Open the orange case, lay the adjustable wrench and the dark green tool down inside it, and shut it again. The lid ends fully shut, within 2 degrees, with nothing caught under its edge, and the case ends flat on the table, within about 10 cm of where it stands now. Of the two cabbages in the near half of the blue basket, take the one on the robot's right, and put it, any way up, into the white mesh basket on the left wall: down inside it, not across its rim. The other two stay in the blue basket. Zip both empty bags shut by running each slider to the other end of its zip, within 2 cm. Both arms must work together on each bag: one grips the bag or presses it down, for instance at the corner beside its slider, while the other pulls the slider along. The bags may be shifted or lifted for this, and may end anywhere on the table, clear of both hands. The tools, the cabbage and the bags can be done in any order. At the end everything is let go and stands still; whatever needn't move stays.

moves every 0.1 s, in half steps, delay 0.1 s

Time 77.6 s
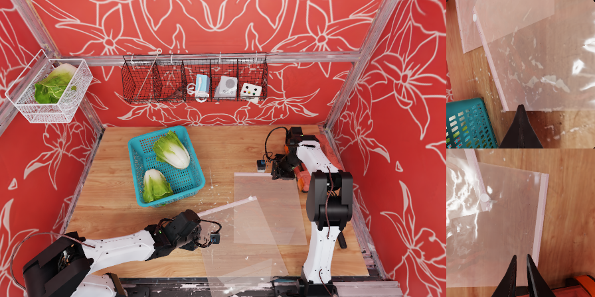C552 R551713379467594507494491599017 L477720327534582545491551414000

R494468523496502499492 L604388536526496462500
R486470514495502503492 L597392539526496462500
R494474523496502497500 L616402536524496461500
R495476519494502497500 L616406534524494461500
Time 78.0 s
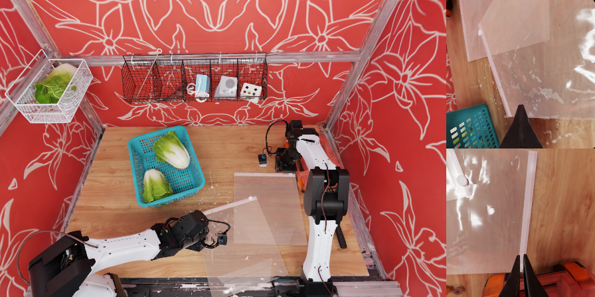C552 R556712385477597509496490599007 L483717326535582545490551414000

R485474516495500503494 L606404537524494459500
R490484513496500501494 L616402532523494457500
R481484495493500507500 L597400537525492457500
R489488508493500505500 L620402535523494457500
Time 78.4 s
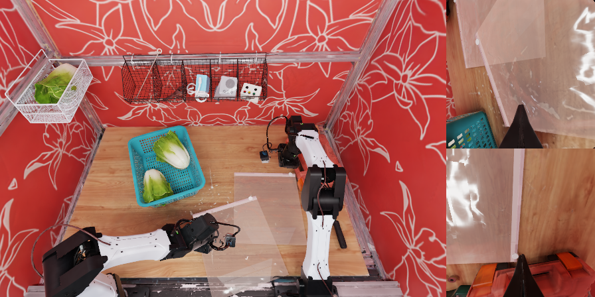C552 R561712391488599509496490599000 L490718325535583544490550414000

R477486503495498509500 L606402535523494457500
R482488509495498507500 L616402532521494457500
R482498497493498509500 L627402528521494455500
R474494496494496513500 L617402530521496457500
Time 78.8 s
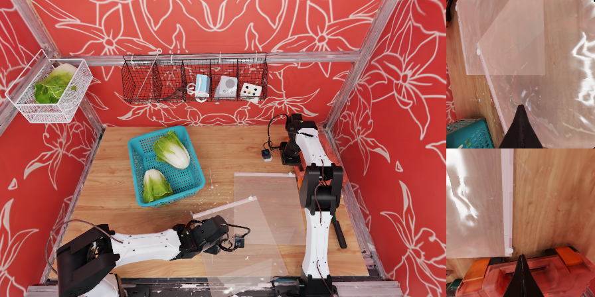C552 R566713395495599509497491600000 L497719324535583544490550414000

R477504490492496515500 L626404525519496456500
R469496489495494517500 L603404530519494456500
R469498493495494517500 L613404528519494456500
R463490492497492518500 L627406520517496456500
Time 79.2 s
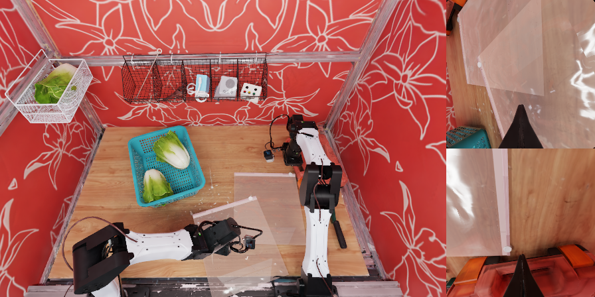C552 R569716395498600506499494600000 L505719323536582544491550414000

R457490491497492520500 L618404522519496456500
R455484493499492520500 L627404520517496454500
R453482493499492522500 L623406519517494456500
R453480493499492522500 L614404524517494456500
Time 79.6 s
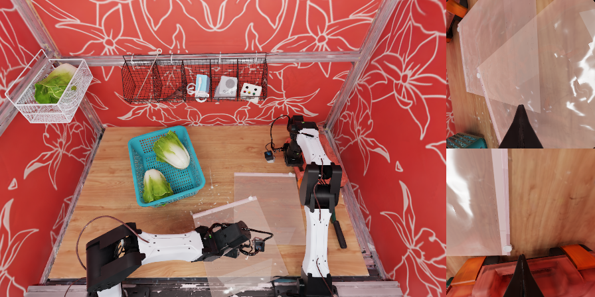C552 R570718395500600505499495600000 L514720321537582543490550414000

R453480493499494522500 L598404523517494456500
R453482493499494522500 L592404522515494458500
R457488493499496520500 L602404524515494458500
R466490495500496516500 L610404521515496456500
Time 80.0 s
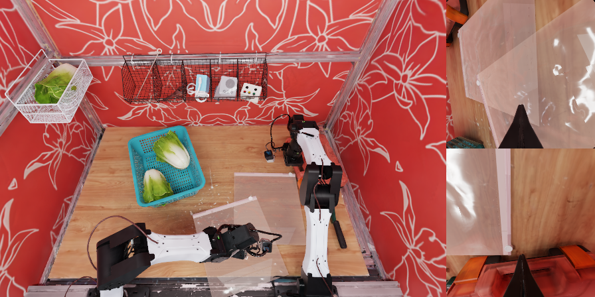C552 R569717394497600505498495600000 L519720320538582543491549413000

R472490498502498512500 L604404518515496456500
R478490501503498509500 L594406519515496458500
R486490502503498507500 L592406520515496458500
R492492501 L592404522515496458500
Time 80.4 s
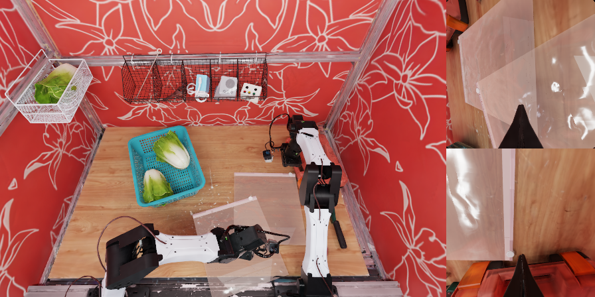C552 R566716394491599504497496600000 L524720319538582542492549413000

R500492502 L592404522515496458500
R502492500 L592404520515496456500
R504492501 L588404520517496456500
R504492501 L582404521517496458500
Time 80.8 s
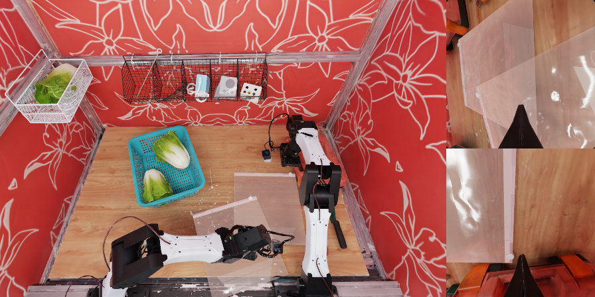C552 R565716394489599504497496600000 L527720319539582542492549413000

R504492501 L578402522517496458500
R504494503 L577400526515496456500
R504496503 L575400526515496456500
R504500503 L575400526515496456500
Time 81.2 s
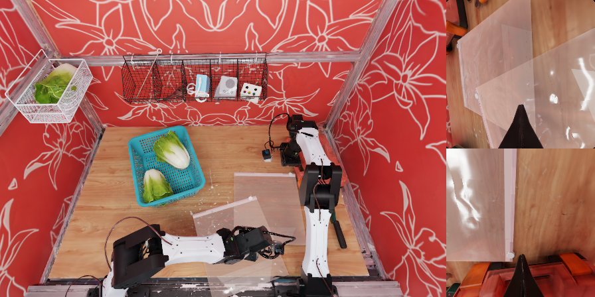C552 R565715394489599505497495600000 L528720319539582542492549413000

L569406523515496458500
L560420519514496464500
L545438513511498471500
L535448509508500475500
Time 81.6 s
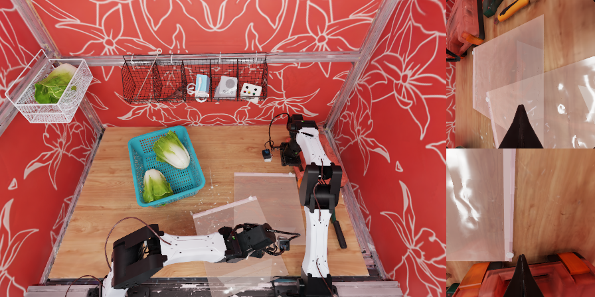C552 R565715394489599505497495600000 L533714321545577546498553415000

L527458508505500481500
L519466505504500484500
L514474504504500488500
L508484501501500494500
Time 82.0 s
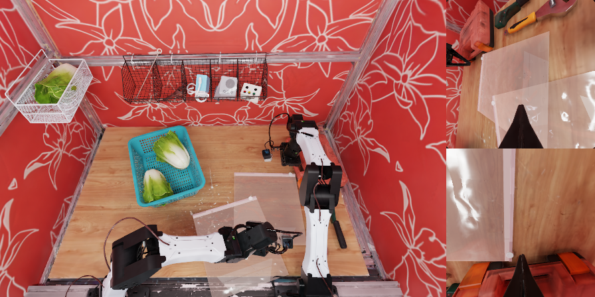C552 R565715394489599505497495600000 L537710322550572548502555416000

L502496500
hold
L498504500
L498504500
L498504500
L498504500
L498504500
L496506497
L496506497
L496506497
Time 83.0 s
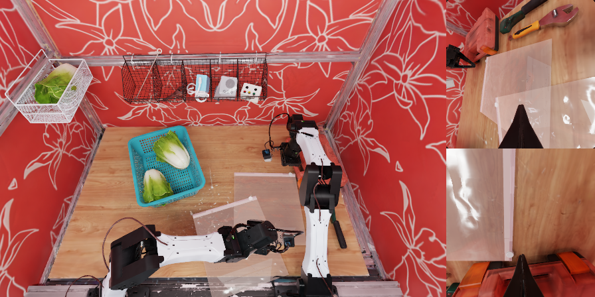C552 R565715394490599505497495600000 L538708322552570549504555417000

L498506498
L498504498
hold
hold
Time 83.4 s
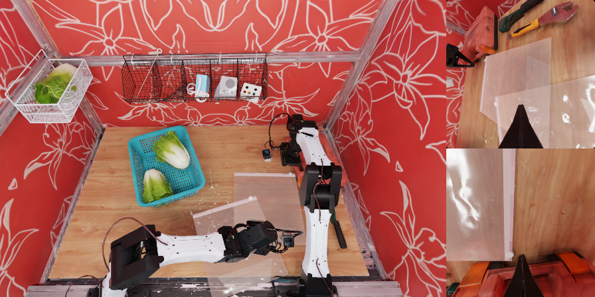C552 R565715394490599505497495600000 L537708322552571549503555417000

R502522500495500493500
R504542501490500488500
R504558501486502486500
R500572498484502487500
R497576491483502491500
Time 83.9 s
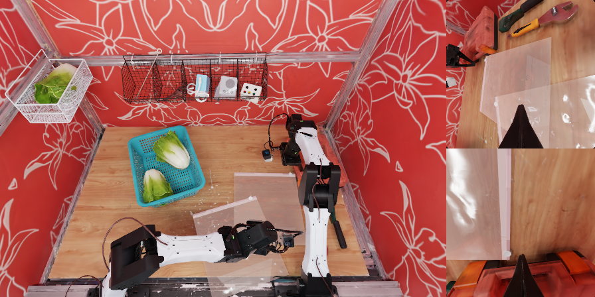C552 R566718395494600504496495600000 L537708322551571549503555417000

R498570490489502494500
R498550475492502497500
R494540459494504499500
R492518450
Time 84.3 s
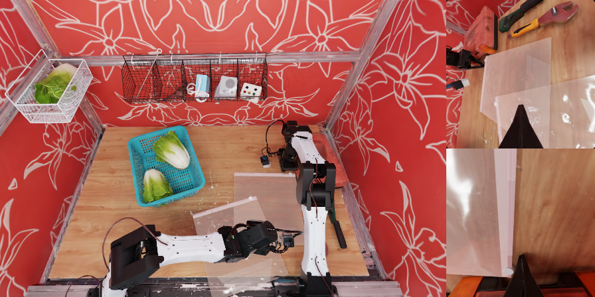C552 R566726393497600499496501600000 L537708322551571549503555417000

R500500500500500500500 L500500500
R500500500500500500500
R500504524
R498522498
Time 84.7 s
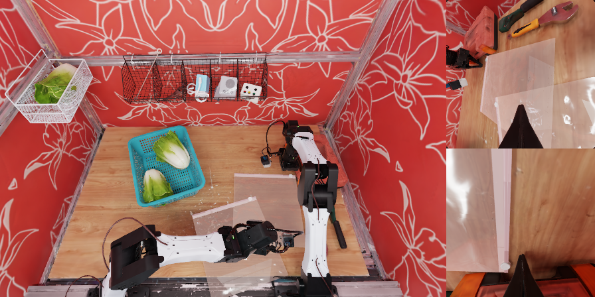C552 R566723394497600503496497600000 L537708322551571549503555417000

R500526490492500501500
R500526490492500501500
R500526490492500501500
R500526490492500501500
R500524490492500501500
R499522492494500501500
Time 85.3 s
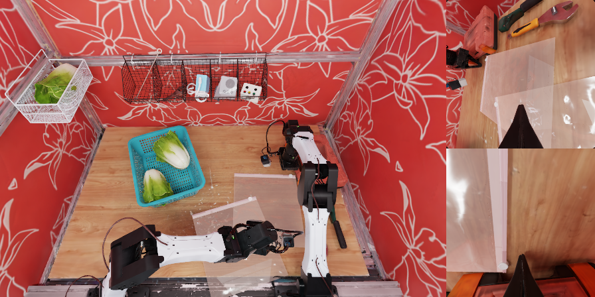C552 R566724394497600503496497600000 L537709322551571548503555417000

R499512494
R499504496
hold
hold
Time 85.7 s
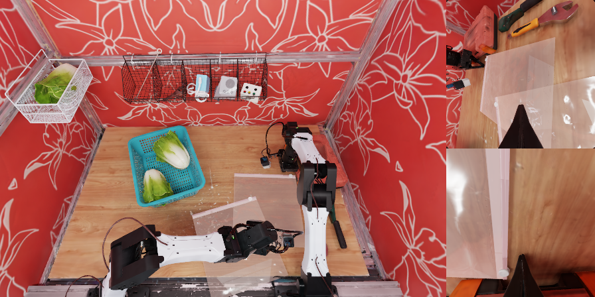C552 R566726393497600501496499600000 L537709322551571548503555416000

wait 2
R496502497498500500532
R497506495496500499532
R496508497496502499521
R494510497
R494514497494502499500
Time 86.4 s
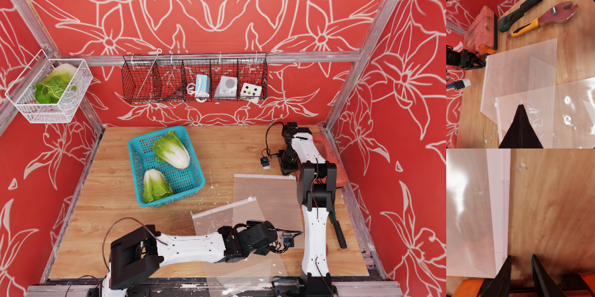C552 R566726392497600500496500600032 L537708322551571548503555417000

R493516495492502501500
R493516495492502501500
R493516495494502499500
R492516485494502499500
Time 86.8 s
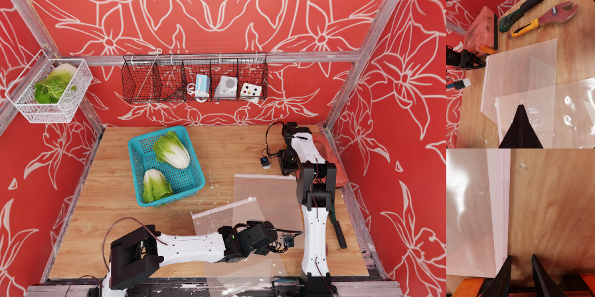C552 R566726392497600499496501600032 L537708322551571548503555417000

R491516476494502499500
R490518462494502499500
R490516450492502501500
R488516431488502500500
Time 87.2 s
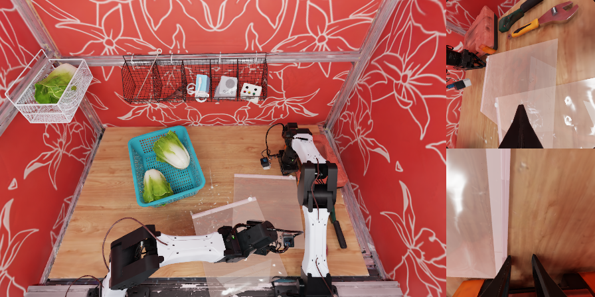C552 R566726391497600501496499600032 L537708322551571548503555417000

R487516429490502500500
R486516423488504500500
R486516423490504500500
R486516423490502500500
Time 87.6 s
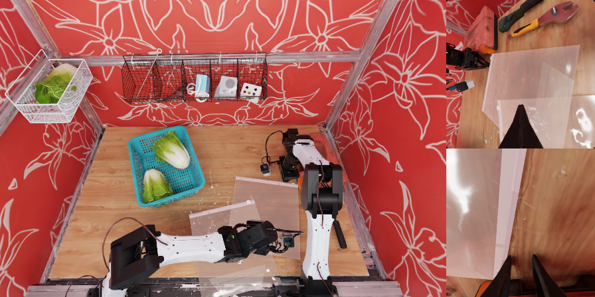C552 R565726383497600501496499600032 L537708322551571548503555417000

R488514421490502500500
R488514423490502500500
R488514423490502500500
R488514423490504500500
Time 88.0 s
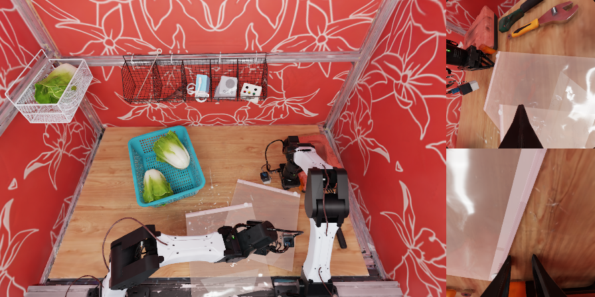C552 R564726374498600501496499600032 L537708322551571548503555417000

R488514423490504500500
R488512423490504500500
R488512421490502500500
R489512438488502502500
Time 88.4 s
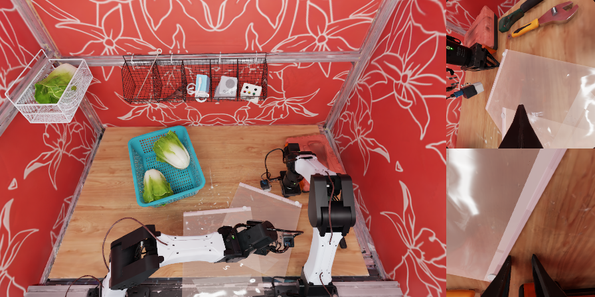C552 R563726365498600501496498600032 L537708322551571548503555417000

R493512456488502502500
R491486468486502502500
R490458474484502502500
R489432482484502502500
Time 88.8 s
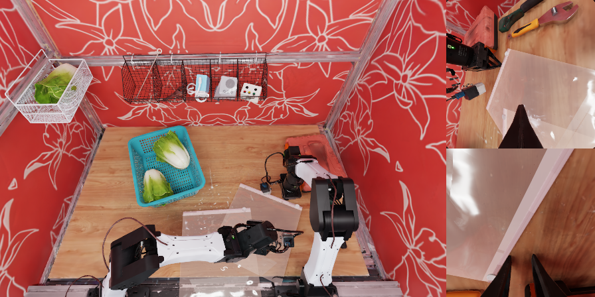C552 R563726363498600502496497600032 L537708322551571548503555417000

R487412492488502502500
R494418501498510512500
R499432496503518521500
R506450487505526531500
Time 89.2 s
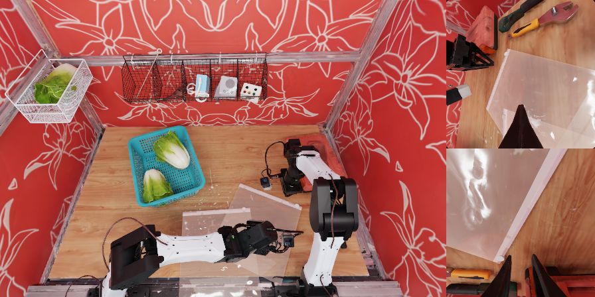C552 R562718362496600496496504600032 L537708322551571548503555417000

R513454492513532536500
R513458492516534541500 L519504507
R507464495518532541500 L537510512
R504466503522532544500 L552518516
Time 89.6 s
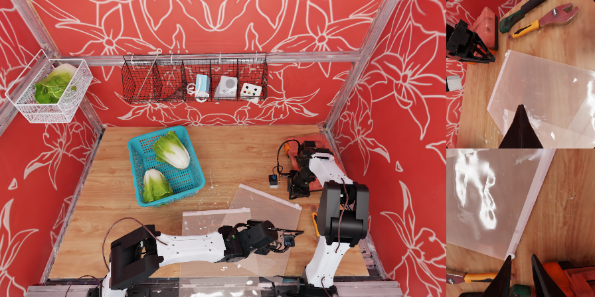C552 R565715358479598498510505599032 L539707322552570549504555417000

R505466507524532544500 L552540516
R506464511526534544500 L544554515496500510500
R506462513526532542500 L542554515496500510500
R506462513526532542500 L544550515496500510500
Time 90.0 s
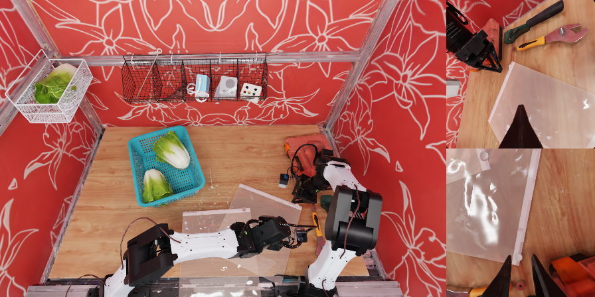C552 R568715355460592506526505596032 L549707325554568549505556417000

R506460513526532542500 L547546513499500508500
R508460513526532542500 L544546515499500508500
R508458515524528538500 L535550511498500510500
R505458519523524532500 L525550510496500512500
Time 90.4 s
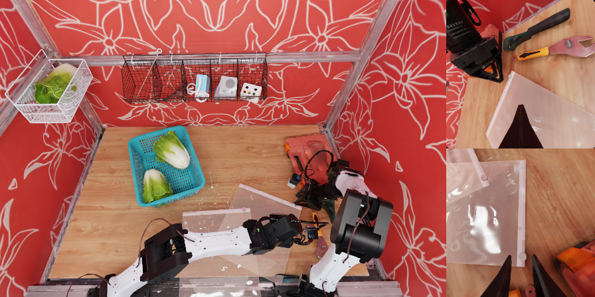C552 R570715353445582519541506591032 L558709328555567549506556417000

R501470520521516521500 L517548507496500512500
R499478520518510513500 L512546504496500512500
R499484518517508509500 L507546505496500510500
R503488519515506506500 L507546505498500510500
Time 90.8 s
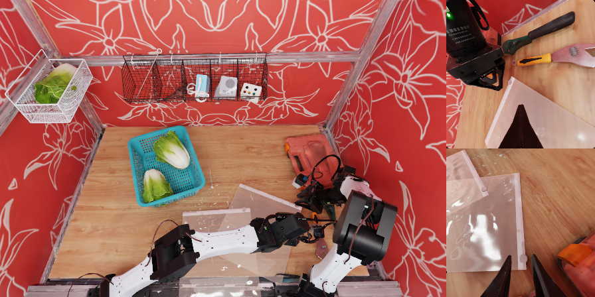C552 R570715353439575526547507588032 L563710329554568549505556417000

R505492517513508506500 L507548505498500510500
R505494517512506504500 L507546505498500510500
R504496515510506504500 L506546503496500510500
R504492515510506504500 L500544502496500510500
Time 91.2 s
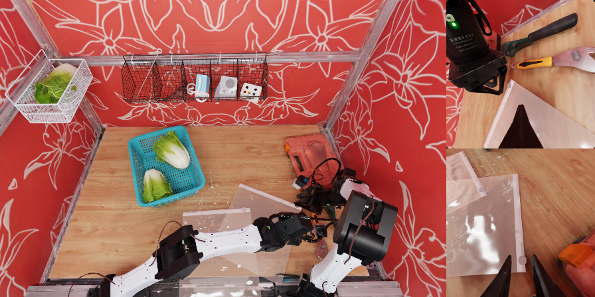C552 R571716353438573529548506588032 L565711330554568549505556417000

R504490515507506505500 L496542501499500508500
R504488515507506505500 L494542501499500508500
R504486515507504505500 L494542501499500508500
R502488512505504505500 L494542501499500508500
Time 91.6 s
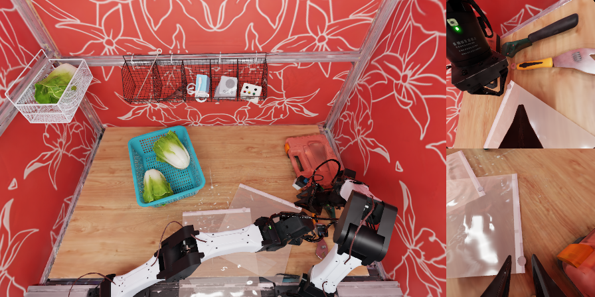C552 R571716353438573530548505588032 L566711330554568549505556417000

R502488512506504503500 L494542501499500508500
R502488510506504503500 L494538501499500508500
R503490509 L496530501499500506500
R503492507 L496516499
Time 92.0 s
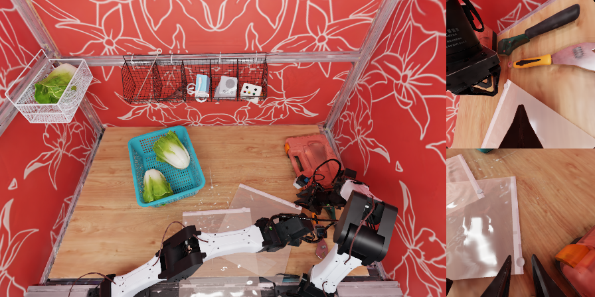C552 R571716354437571532549504587032 L566715330552570549504555417000

R501494504 L498504500
R502496502
R502496502
R502496502
R500496502
R500496502
R502496502
R502496502
R502496502
R502496502
R500496502
R505506493503508496500 L490508498
R511518483505516497500 L481520495
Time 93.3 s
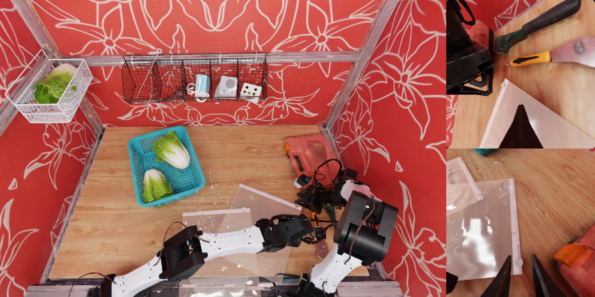C552 R571715355437570533550503586032 L565717330551571548503555416000

R509530481504516499500 L476522496
R508538487500512500500 L488496498501500492500
R504538499 L498482502502500490500
R502540498 L502490502501500492500
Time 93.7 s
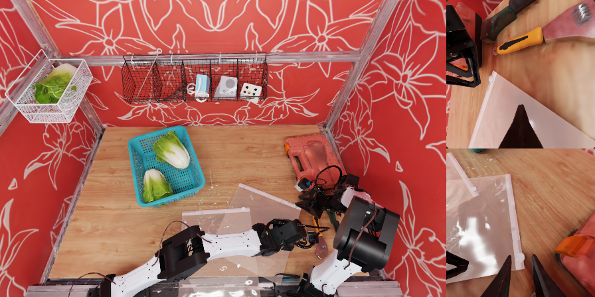C552 R572717353441570540556500583032 L561725329549572548501555416000

R499538494 L502490502501500494500
R498542490493502503500 L500496502
R496544489493500503500 L496502499
R496544487491500503500 L496506499
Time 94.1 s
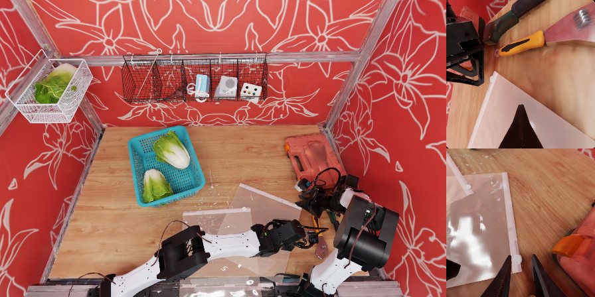C552 R573719354442570542556497583032 L562725329552570549503555417000

R496540487491500503500 L494512499
R494532485491500503500 L492518499
R494530485491500503500 L492522499
R494528485491500505500 L490522498
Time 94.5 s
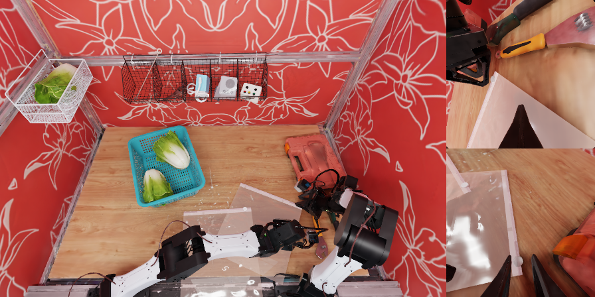C552 R573721355442570542556497583032 L562725329553569549505556417000

R495528483491500505500 L490522498497500506500
R495528483491500505500 L488522498497500506500
R494524485491500503500 L488522498497500508500
R495514491 L488522498497502508500
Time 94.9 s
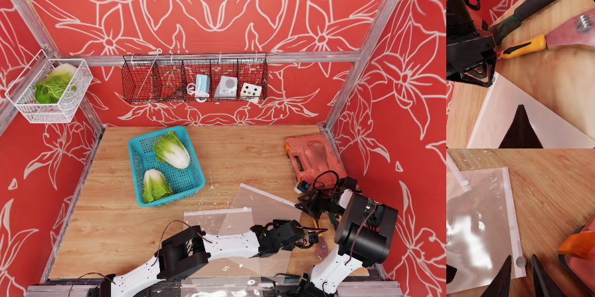C552 R573723353441570540556500583032 L563725329554568550505556417000

R498504498 L488522496497500508500
L488522496497500508500
L488522498497500508500
L488522498497500508500
L488520498497500508500
L488520498497500508500
L488520496497500508500
L488520496497500506500
L490518496497500506500
L490518496497500506500
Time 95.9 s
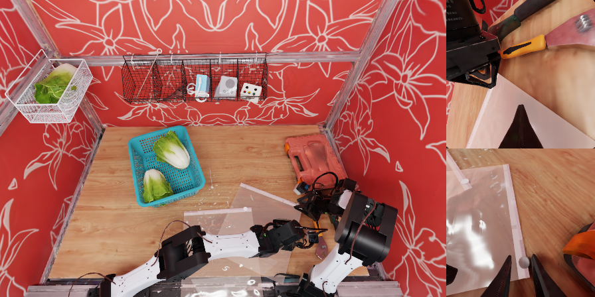C552 R572724352441570539556501583032 L563725329554568550505556417000

L490518498497500506500
L490518496497500506500
L490516498497500506500
L490516498497500506500
L490516496497500506500
L490516498497500506500
L490516498497500506500
L490516498497500506500
R500500500500500500468 L490516498497500506500
R500500500500500500468 L490516496497500506500
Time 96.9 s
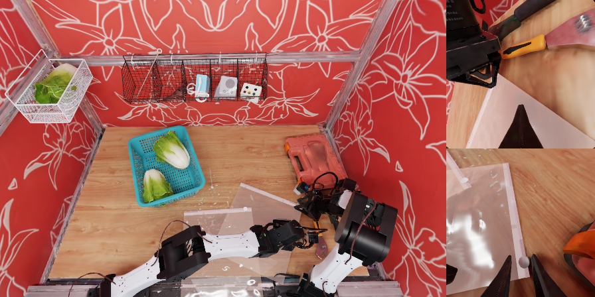C552 R573724352441571539556501583023 L563725329554568550505556417000

R500500500500500500487 L490516498497500506500
R500500498500500500487 L490516498497500506500
R500500498500500502487 L490516496497500506500
R483496507 L490516498497500506500
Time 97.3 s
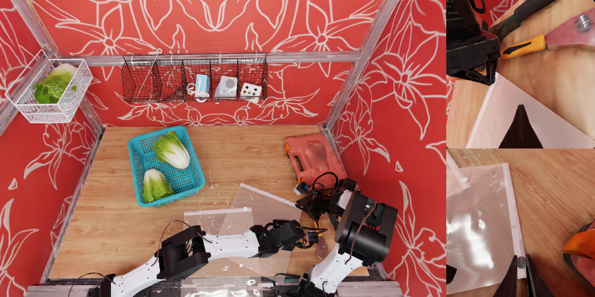C552 R573724353441571539556501583007 L563725329554568550505556417000

R463492517 L490516496497500506500
R441492527 L490516496497500506500
R425490539 L490516496497500506500
R500500500500500500500 L490516496497500506500
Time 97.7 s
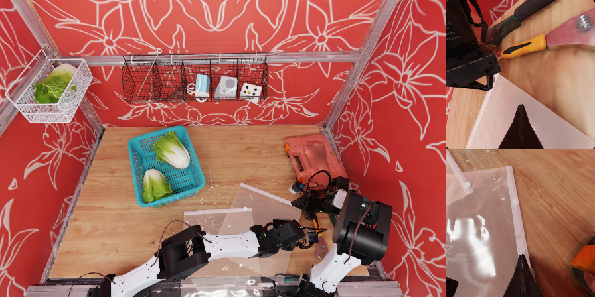C552 R566724354440571537555503584000 L563725330554568550505556417000

R500500500500500500500 L490516496497500506500
R511500494 L492516497497500506500
R492500501 L490516496497500506500
R490500502 L490516496497500506500
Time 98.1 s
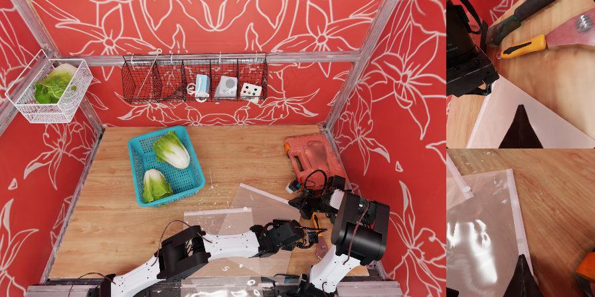C552 R565725354440571537555503583000 L563725330554568550505556417000

R494500501 L490516496497500506500
R496500501 L490516496497500506500
R496500501 L490516496497500506500
R496500501 L490516496497500506500
L490516496497500506500
L492516497497500506500
